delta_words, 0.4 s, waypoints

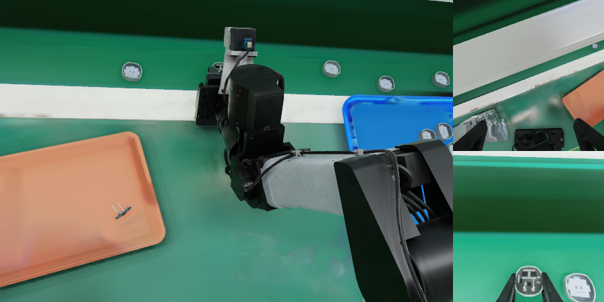R 178 696 394, -8 52 85, 99 -3 11, 28. L -293 403 272, 13 88 45, 97 -1 -26, 94. Camera 705, 24 90 35, 97 -26 0

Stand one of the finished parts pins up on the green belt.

R left 3 down 2 away 11 tipaway 2 tipleft 1 close 11 L right 0 open 1
